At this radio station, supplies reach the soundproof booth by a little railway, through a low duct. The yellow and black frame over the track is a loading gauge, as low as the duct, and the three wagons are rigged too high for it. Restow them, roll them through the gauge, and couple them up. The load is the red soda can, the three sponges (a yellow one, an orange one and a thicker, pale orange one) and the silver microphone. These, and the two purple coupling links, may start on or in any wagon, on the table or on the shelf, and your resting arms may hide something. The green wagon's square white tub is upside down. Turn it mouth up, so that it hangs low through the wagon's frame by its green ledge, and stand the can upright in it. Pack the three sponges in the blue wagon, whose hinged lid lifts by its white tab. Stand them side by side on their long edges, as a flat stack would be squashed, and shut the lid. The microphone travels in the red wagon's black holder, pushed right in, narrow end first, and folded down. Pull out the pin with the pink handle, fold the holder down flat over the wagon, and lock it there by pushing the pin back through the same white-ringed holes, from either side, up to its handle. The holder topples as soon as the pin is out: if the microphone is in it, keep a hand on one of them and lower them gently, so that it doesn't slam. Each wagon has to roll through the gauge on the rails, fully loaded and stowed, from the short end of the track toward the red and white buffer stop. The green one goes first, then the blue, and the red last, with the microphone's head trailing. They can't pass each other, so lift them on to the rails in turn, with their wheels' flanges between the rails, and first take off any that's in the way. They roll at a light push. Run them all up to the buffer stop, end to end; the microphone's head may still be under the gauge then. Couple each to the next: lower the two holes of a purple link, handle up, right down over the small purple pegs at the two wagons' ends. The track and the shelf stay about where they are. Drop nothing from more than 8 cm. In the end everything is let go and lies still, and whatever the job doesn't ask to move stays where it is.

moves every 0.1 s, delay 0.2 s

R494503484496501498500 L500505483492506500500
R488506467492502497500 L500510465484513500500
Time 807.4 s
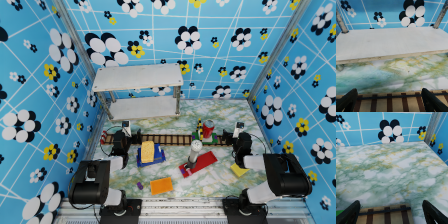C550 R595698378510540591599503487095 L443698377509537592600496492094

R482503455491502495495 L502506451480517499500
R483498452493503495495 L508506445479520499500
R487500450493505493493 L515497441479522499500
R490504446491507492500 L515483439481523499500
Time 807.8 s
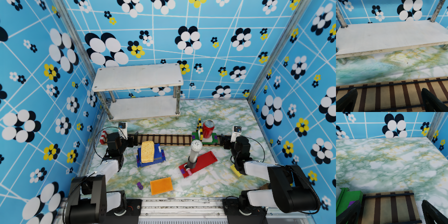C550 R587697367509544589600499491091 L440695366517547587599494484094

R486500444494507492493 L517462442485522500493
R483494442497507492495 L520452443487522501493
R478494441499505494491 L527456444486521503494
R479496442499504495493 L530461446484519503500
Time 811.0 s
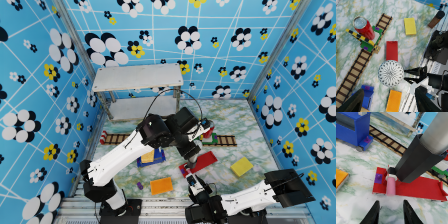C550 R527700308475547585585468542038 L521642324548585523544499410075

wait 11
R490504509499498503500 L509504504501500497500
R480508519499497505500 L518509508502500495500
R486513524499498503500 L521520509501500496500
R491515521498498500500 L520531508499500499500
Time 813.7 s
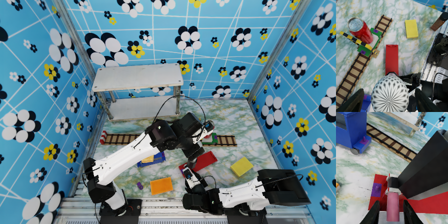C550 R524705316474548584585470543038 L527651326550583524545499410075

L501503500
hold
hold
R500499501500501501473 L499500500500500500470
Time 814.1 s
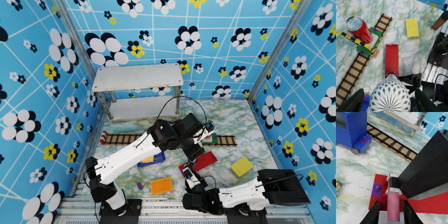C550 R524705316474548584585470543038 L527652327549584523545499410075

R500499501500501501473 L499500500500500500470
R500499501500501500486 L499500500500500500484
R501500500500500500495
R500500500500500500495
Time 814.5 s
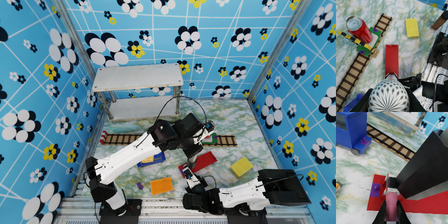C550 R524704316474547584585470543016 L527652327549584523544499410048

R500500500500500500495
R500500500500500500505 L497499499500500500508
L495499497
R502501501500501500500 L495499498
R504501501 L495499498
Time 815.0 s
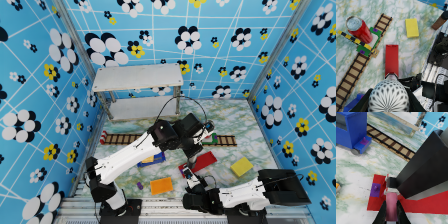C550 R524704316474547584585470543016 L527652327549584523544499410048

R507501498500502500500 L496499498
R511502496500503499500 L496500498
R513502491500503499500 L496500498
R514502488500503498500 L495500497
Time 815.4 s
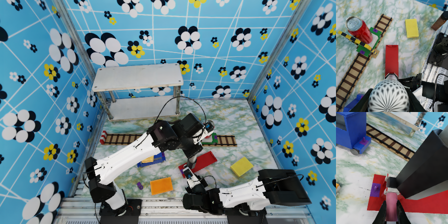C550 R524704316475548584586472542016 L527652327550583523544499410048

R515502485501502498500 L494500497
R515502485501502498500 L495500498
R511501483501500498500 L496500498
R506500482500499498500 L497500499
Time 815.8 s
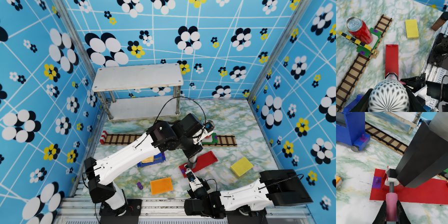C550 R527705311475548584587472541016 L527652327550583523544499410048

R504499488 L498500499
R502499495
R503500500
hold
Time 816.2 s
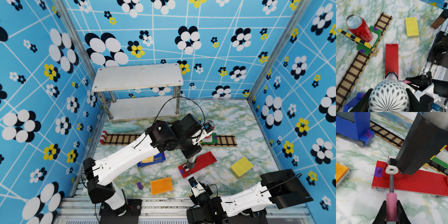C550 R528704306474549583586473543016 L526652326549584523544499410048

hold
hold
hold
hold
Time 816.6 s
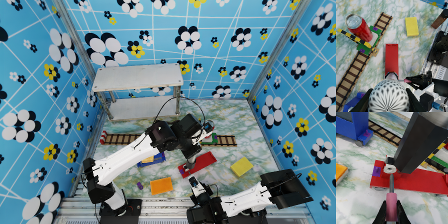C550 R529705307475549583586473542016 L526652326549584523544499410048

R499498500
R500498501
R500498501
R500498501
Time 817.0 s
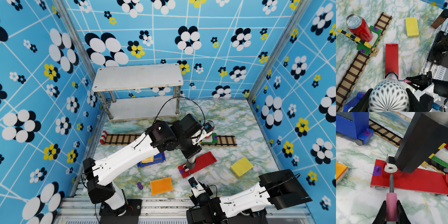C550 R528705306475549584586472542016 L526652326549584523544499410048

hold
hold
hold
hold
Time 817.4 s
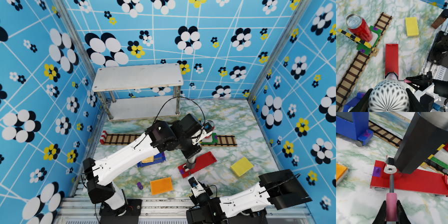C550 R528704306475548584586472542016 L526652326549584523544499410048

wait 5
L514501507
L527502513
L539505519
L543509520
L542514520
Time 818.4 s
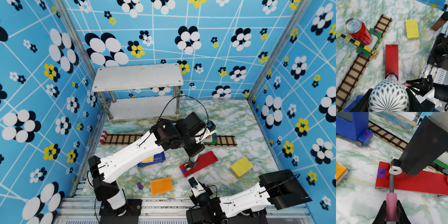C550 R528704307475548584586472542016 L533652329550584523544499410048

L540520519
L538528518498499502500
L536536517498499503500
L533544516497499505500
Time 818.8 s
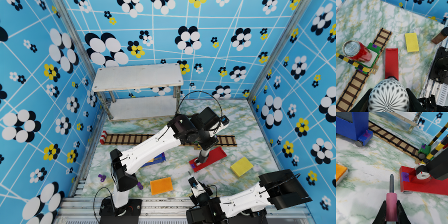C550 R528704307475548584586472542016 L548653337555580525543499410048

L531551515496499507500
L528553513496499507500
L528545513498499504500
L529530514
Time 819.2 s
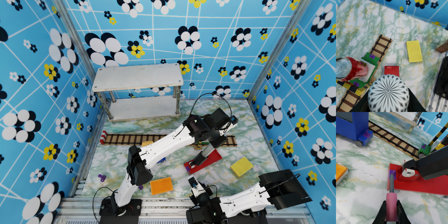C550 R528704307475548584586472542016 L560668342551583523543498410048

L533517516503499493500
L534516517504499491500
L534520517504499490500
L530527515504499492500
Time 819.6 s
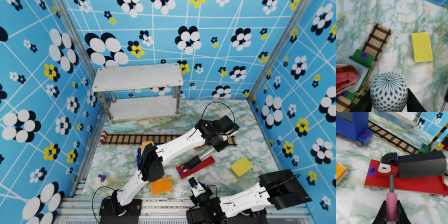C550 R528704307475548584586472542016 L566683345546586521543498410048

L526533513503499493500
L519535509502499496500
L514535507501499497500
L511526505501499497500
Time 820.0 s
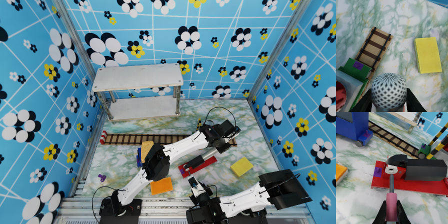C550 R528704307475548584586472542016 L572695348548585522543498410048

L510518505502499496500
L509513505502499495500
L509513505502499495500
L507515503501499497500
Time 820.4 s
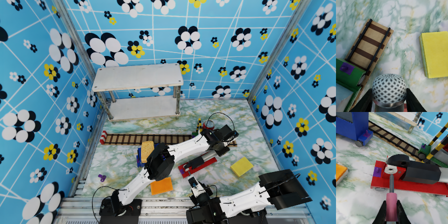C550 R528704306475548584586472542016 L573703349548585521543498410048

L505516502
L504512502
L503508501
L499506501
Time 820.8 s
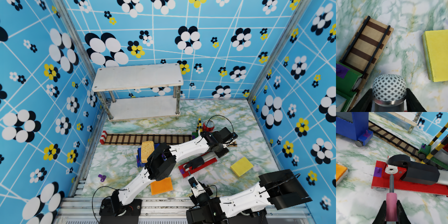C550 R528704306475548584586472542016 L575708349549584522543498410048

L497506500
L496507500
L496507500
L495506500
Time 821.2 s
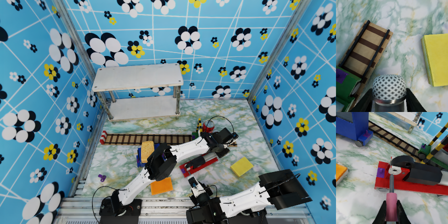C550 R528704306475548584586472542016 L576708349551583523543498410048

L494506499498499503500
L494506499498499503500
L494506498498499504500
L494506498498499504500
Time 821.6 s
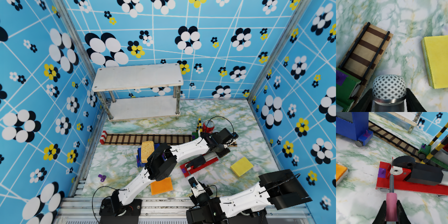C550 R528704306475548584586472542016 L576708350552582523543498410048

L494506498498499503500
L494505498498499503500
L496504498
L498503498
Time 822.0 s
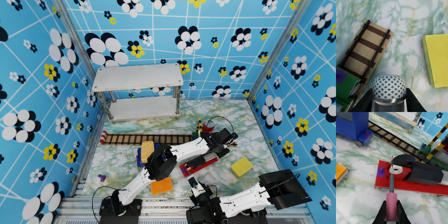C550 R528704306475548584586472542016 L575708349551583523544498410048

hold
hold
L502499501
L502499501
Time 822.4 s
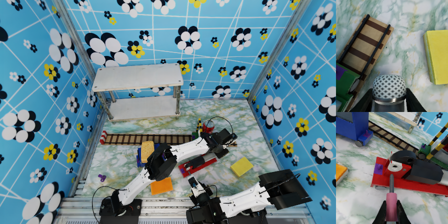C550 R528704306475548584586472542016 L574709349549585522545498410048

L502499501
L503498501
L502499501
L502499501
L502499501
L503498501
L502499501
L502499501
L502498501
L501497500
L502495501
L502493501
L502493501
L502494501
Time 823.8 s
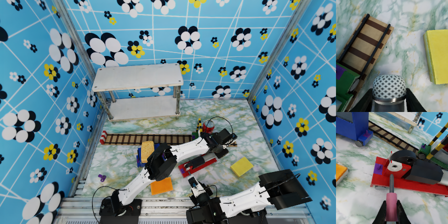C550 R528704306475548584586472542016 L574709349549585522545498410048

L501495501501501500519
L500497500501501500519
L501497500501501500511
L503493502
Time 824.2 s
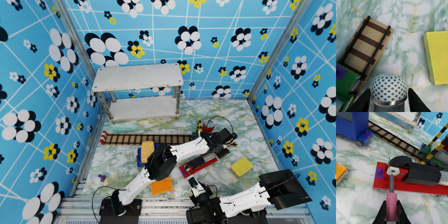C550 R528704306475548584586472542016 L574709349548585522545498411066

L503492502
L503492502
L503493501
L502494501501500499500
L491485496500500501500
L481477491499500503500
L468471485497500507500
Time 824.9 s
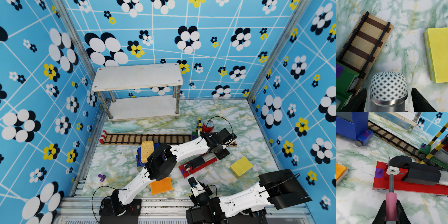C550 R528704306475548584586472542016 L574710348547586521545498411066

L459463481496500509500
L455459480495500511508
L452463480494500513508
L450477479493500516511
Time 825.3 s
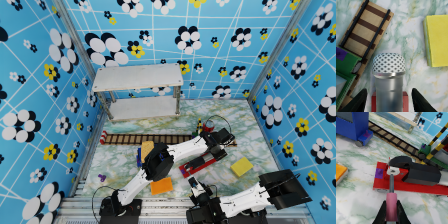C550 R528704306475548584586472542016 L565703344540590518545498411070

L449487478493500517507
L454494480494501515508
L458497483495501513505
L460505484495500513506
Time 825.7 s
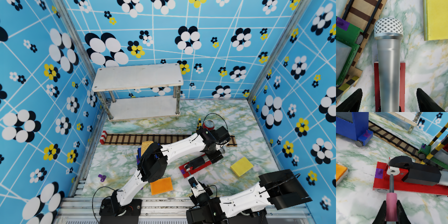C550 R528704306475548584586472542016 L554700338526596510545497411082

L462511486495500513500
L470507490497500509500
L479499494499500505500
L486491498
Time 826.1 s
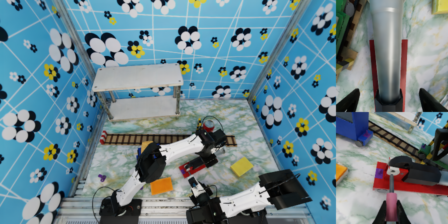C550 R528704306475548584586472542016 L545705334514599504545497411087

L490486500
L490487500
L490488500
L491491500
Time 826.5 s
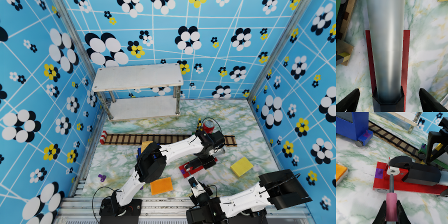C550 R528704306475548584586472542016 L544705333514599504545497411087

L494495501
L496500500
L497503499
L499503499
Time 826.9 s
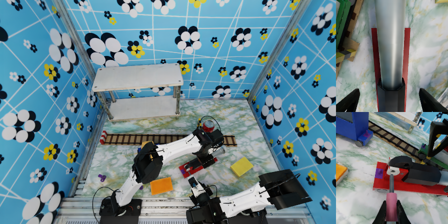C550 R528704306475548584586472542016 L542702334514599505545499411087

L500503499
L500502500
L501502500
L501502500
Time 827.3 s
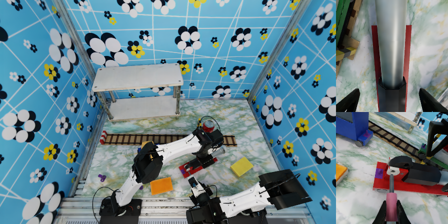C550 R528704306475548584586472542016 L542702334513599505545499411087

L501502500
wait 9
L509510502500499499500
L517519504
L517527504
L514529504
L508524502500498499500
L504523500
L502519499
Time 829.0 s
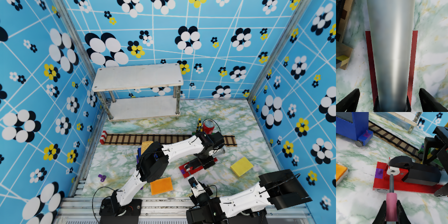C550 R528704306475548584586472542016 L544710335513599505545499411087

L501514499
L502507500
L502505500
L501505499
